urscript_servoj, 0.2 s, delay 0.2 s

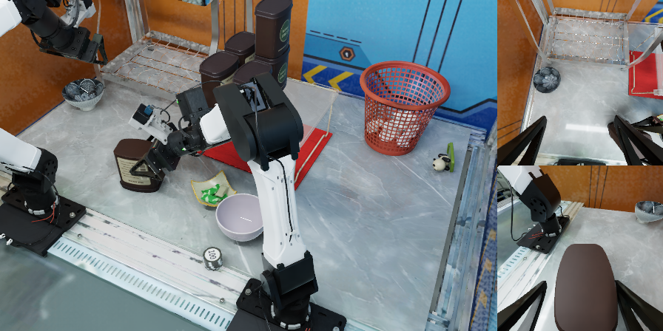R joints 55 109 60 8 -44 -31, 166 136 92, -26 84 -49, 96 29 -1, 93. L joints 8 60 71 -65 2 2, 260 334 253, 58 4 -81, 8 -100 0, 94. Camera -437 -434 807, 66 32 -68, 44 -90 0
servoj([0.9556, 1.9011, 1.0427, 0.1314, -0.7685, -0.5372]) # right
rq_move(4) # right
servoj([0.1312, 1.0544, 1.2318, -1.1290, 0.0324, 0.0313]) # left
rq_move(2) # left

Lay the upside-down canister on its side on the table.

servoj([0.9735, 1.9378, 1.0576, 0.1717, -0.7207, -0.5170]) # right
rq_move(1) # left
